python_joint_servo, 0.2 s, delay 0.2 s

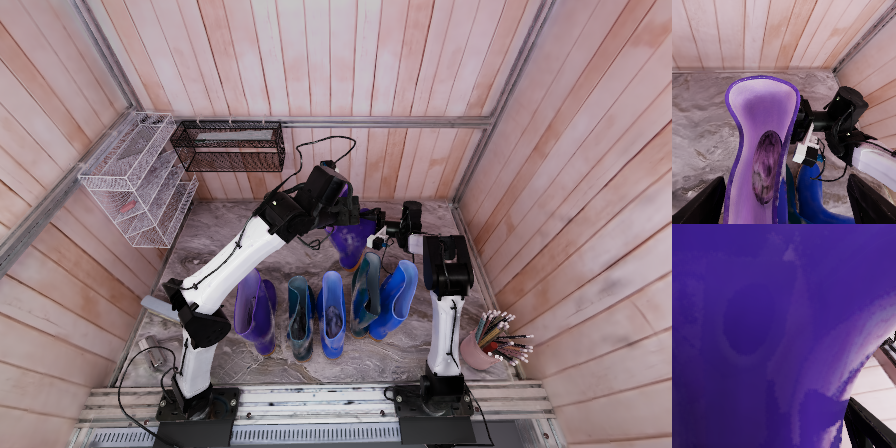R joints 1 131 80 29 -78 -90, 495 -134 144, 19 98 -7, 36 0 93, 75. L joints -50 117 138 -62 -15 -35, 376 -68 360, 68 -39 -62, -25 -92 30, 86. Camera -125 -46 900, 64 -1 -77, -1 -100 0
right.servo_j([0.020, 2.280, 1.401, 0.499, -1.354, -1.575])
right.gripper.move(0.075)
left.servo_j([-0.880, 2.043, 2.410, -1.075, -0.263, -0.617])
left.gripper.move(0.086)

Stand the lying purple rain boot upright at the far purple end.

right.servo_j([0.020, 2.280, 1.401, 0.498, -1.354, -1.575])
right.gripper.move(0.035)
left.servo_j([-0.863, 2.077, 2.419, -1.079, -0.279, -0.617])
